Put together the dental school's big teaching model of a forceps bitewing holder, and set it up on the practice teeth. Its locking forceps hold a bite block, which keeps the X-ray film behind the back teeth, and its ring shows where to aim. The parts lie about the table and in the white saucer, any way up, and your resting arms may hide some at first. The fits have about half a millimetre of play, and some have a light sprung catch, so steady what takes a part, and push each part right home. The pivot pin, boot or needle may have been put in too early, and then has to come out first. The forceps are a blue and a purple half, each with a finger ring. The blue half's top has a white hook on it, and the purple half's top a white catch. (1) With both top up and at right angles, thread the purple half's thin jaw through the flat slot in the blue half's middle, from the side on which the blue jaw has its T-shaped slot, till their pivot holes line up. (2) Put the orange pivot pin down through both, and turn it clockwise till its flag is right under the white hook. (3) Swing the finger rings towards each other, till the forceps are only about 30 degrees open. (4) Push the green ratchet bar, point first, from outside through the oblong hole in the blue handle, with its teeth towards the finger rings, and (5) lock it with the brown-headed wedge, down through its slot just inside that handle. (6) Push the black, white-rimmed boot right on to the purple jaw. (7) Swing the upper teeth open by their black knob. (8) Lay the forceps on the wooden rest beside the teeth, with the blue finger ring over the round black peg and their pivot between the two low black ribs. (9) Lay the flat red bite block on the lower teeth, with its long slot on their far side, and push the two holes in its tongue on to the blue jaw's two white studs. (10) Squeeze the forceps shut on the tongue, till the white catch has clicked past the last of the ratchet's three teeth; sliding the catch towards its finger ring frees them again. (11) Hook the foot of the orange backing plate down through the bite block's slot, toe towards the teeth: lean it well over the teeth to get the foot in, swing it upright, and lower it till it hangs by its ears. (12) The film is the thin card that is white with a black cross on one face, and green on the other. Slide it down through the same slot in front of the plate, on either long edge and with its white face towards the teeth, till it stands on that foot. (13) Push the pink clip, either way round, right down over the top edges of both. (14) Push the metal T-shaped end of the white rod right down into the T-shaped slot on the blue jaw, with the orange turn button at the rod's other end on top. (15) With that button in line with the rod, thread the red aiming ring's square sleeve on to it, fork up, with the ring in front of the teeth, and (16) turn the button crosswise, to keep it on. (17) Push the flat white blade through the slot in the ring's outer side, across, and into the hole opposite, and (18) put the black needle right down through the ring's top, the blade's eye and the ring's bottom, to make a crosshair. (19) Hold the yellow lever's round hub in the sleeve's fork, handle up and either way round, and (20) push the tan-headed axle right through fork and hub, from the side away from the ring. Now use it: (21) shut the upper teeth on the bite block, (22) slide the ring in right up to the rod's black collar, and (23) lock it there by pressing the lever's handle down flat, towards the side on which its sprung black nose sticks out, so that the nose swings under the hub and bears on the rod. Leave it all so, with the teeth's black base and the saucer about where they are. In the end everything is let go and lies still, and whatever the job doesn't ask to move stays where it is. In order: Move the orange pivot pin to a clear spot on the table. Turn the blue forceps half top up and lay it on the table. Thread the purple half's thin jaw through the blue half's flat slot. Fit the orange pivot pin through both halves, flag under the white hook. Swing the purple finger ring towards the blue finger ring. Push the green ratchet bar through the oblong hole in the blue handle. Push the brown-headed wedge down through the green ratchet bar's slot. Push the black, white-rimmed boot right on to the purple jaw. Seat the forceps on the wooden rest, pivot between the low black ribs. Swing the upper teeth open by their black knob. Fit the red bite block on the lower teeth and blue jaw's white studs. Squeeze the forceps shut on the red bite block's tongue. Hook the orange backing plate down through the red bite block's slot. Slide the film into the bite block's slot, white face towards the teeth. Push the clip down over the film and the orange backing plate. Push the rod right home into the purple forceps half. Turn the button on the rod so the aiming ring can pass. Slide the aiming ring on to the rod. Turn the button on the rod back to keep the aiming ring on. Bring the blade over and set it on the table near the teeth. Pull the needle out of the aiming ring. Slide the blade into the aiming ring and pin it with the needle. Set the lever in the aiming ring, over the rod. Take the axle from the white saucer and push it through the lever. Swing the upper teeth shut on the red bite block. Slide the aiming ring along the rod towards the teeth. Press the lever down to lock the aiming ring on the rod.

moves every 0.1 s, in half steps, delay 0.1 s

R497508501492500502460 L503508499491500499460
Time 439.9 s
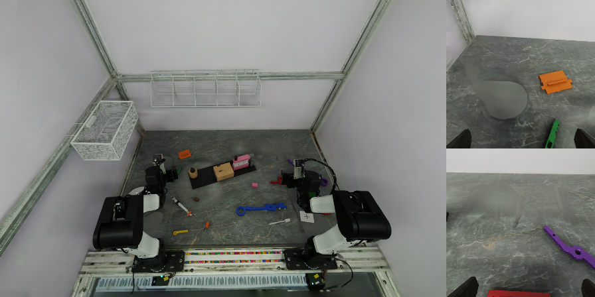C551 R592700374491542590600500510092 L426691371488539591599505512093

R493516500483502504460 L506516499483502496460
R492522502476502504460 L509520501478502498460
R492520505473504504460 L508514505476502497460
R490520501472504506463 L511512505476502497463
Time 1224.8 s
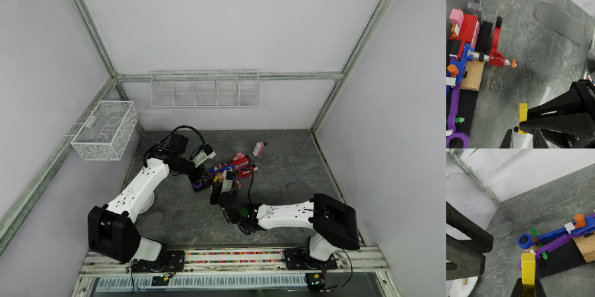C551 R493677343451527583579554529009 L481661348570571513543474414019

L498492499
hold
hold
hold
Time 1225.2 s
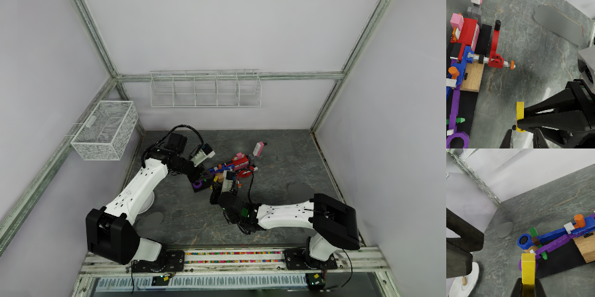C551 R493677343451527583579554529009 L481660348570570514543474413019

hold
R512500508504496491491 L486508503499490502507
R522500517509492482491 L475514505498480503507
R531500522515488476491 L465520506497470505500
R532488525518484476491 L459528509496464507500
R541478529518484479491 L451536509495462508500
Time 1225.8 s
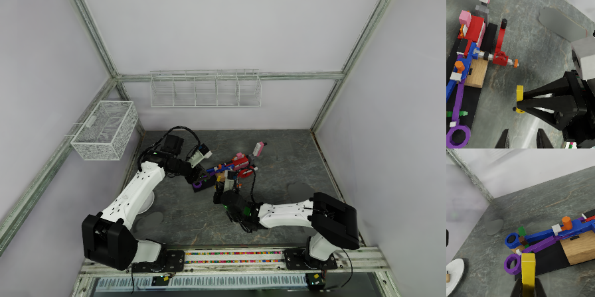C551 R499681347454530583585542532009 L477660346569570520550474418025

R551472535517486480491 L444542507494458510500
R548474533515488484491 L450538504494464510500
R549478534516488482491 L448538503495462511500
R549484534518486479491 L445538505495460511500
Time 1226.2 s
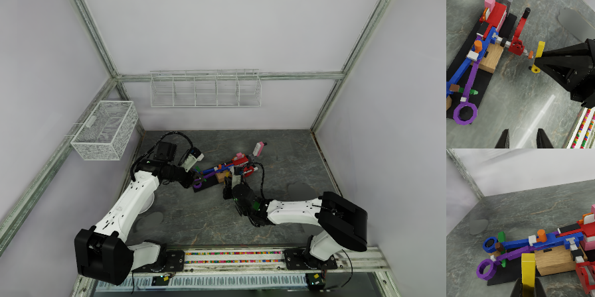C551 R509680353455530584588530536009 L470664344563572529564473428025

R543484530517486480491 L449538505494464510500
R535480527515486484491 L452534508495466508500
R525474521515486488491 L457534511496466509500
R529476521515488488491 L454536509496466509500
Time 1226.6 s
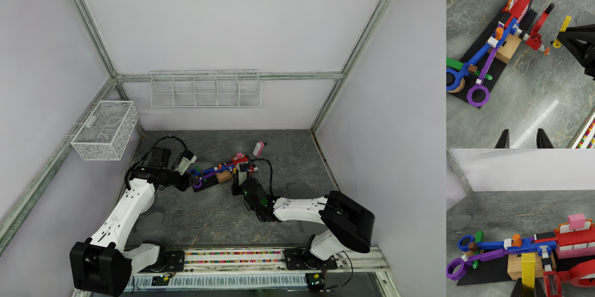C551 R518682359457531585590517540009 L464667342556575536575473439025

R534478524513490487491 L454534509496464509500
R519478515512490493491 L450532511496464509500
R503476507508490498491 L450532511496462509500
R491474496508490503491 L449534510495462511500
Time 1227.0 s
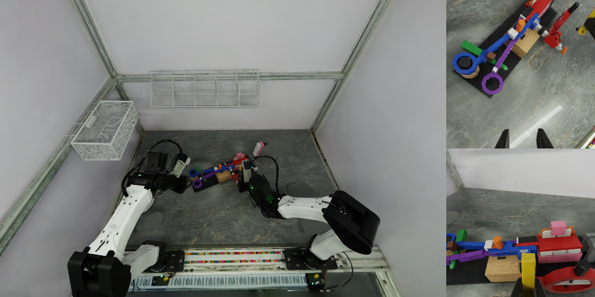C551 R524682363459532585591509540009 L459670341548577542584474451025

R489474495507492504491 L449534510495462511500
R491474496506494506491 L438538508495456511500
R492476497504494505491 L426544505494450510500
R494478498504496505491 L418548502492444512500
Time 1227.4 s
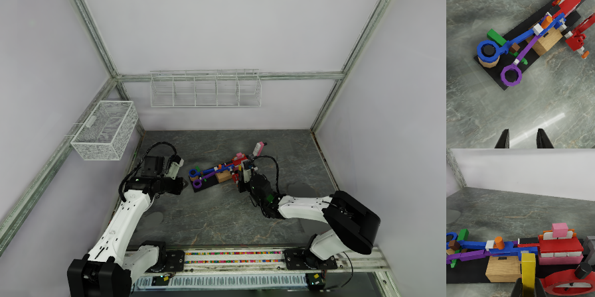C551 R523681362457530585590509543009 L452673340537580547592476468025

R494486498 L415548503494440513500
R496492500 L415548503494440513500
L413546502496440514500
L411544502495438516500
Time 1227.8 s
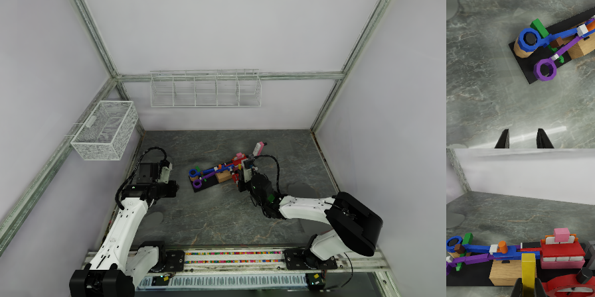C551 R523679362455529585589509544009 L442679337521583552598479494025

L411544502495438516500
L409544501496438514500
L407544500496438514500
L408544498496438514500
